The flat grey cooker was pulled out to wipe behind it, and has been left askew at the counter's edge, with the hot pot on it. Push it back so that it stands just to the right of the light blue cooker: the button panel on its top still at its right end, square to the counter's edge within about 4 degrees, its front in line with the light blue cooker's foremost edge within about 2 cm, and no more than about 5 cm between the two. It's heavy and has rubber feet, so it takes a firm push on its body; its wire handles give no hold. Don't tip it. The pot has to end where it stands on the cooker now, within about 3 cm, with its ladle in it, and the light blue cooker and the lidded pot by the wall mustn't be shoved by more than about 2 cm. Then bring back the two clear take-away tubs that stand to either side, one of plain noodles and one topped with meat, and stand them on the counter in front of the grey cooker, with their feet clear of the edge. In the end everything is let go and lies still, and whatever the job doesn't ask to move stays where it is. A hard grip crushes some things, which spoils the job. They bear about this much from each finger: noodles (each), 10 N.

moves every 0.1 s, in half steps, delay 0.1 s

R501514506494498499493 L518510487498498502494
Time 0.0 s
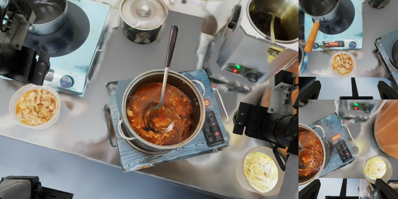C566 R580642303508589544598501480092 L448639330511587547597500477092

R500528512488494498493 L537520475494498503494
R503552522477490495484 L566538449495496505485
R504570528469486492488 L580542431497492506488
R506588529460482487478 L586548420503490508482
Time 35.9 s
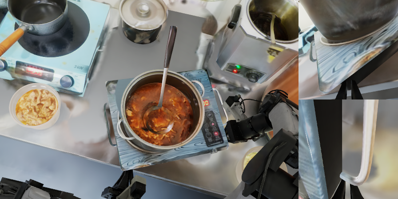C566 R589712311465594499592534520010 L511710284524521595589535470009

R494500497498500498500 L538510501484502484500
R494500497 L537506503483500482500
R493500495 L525500507485496482500
R493500495 L515498510485492482500
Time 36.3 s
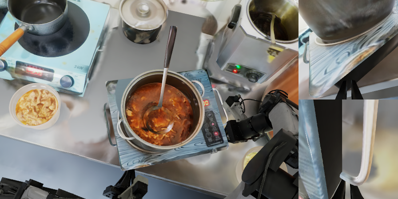C566 R589712311465594499592534520010 L513711284526522594588535468009

R489498493 L508492515490488483500
R483498492496500503500 L501488522492484483500
R466490488495498507500 L494478533498482488500
R453484484494496513500 L487470542503482494500
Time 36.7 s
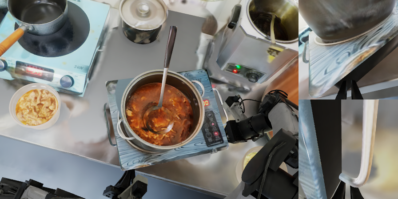C566 R589712311466594498592534519010 L513711284525523594589532468009

R451482484494496513500 L485468542508484497500
R441478482492494517500 L482464549512484500500
R435476478493494521500 L477458554515484504500
R428472477491492523500 L475456556517484506500
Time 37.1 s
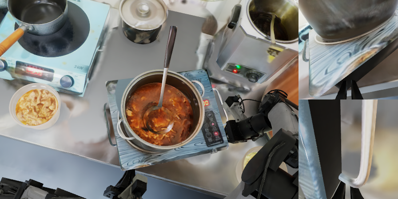C566 R589713311466594498592533519010 L513711284525524594590530469009

R428472477491494523500 L475456556517484506500
R424470476491492525500 L472452560519484508500
R418468475492492527500 L470450563521484509500
R414466473490492528500 L468446565523484509500
R409464472490492530500 L467444567526484511500
R405462470488492532500 L465440569526482511500
R405462470490492534500 L467440569526484511500
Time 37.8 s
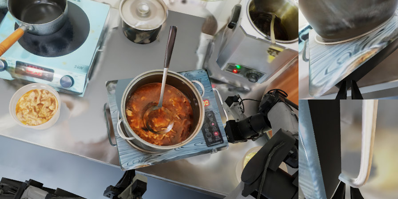C566 R589712311468595498593532519010 L513711284524524594590530469009

R405464470490492534500 L467440569526484511500
R500500500500500500500 L500500500500500500500
L500500500500500500500
R498498500 L502498502
